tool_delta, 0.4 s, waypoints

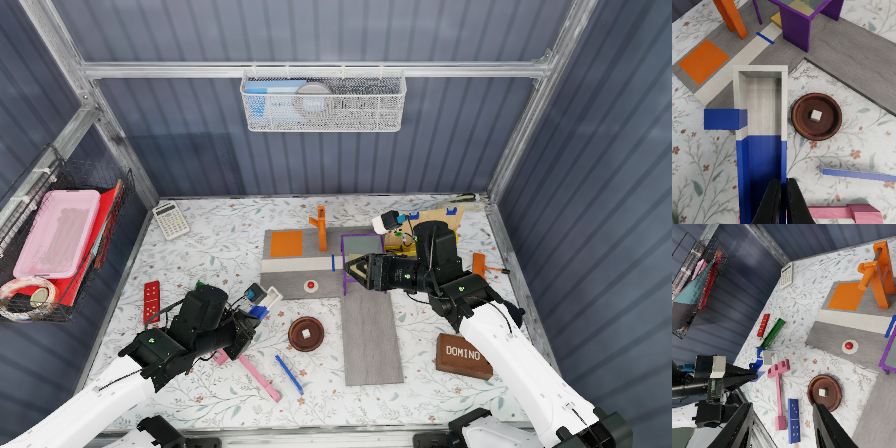R 35 630 401, -80 42 42, 59 66 47, 41. L -186 758 339, 42 73 54, 70 13 -71, 3. Camera 925, -1 78 63, 100 1 0

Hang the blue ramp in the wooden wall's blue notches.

R501499502501501499499 L577513505497528493497
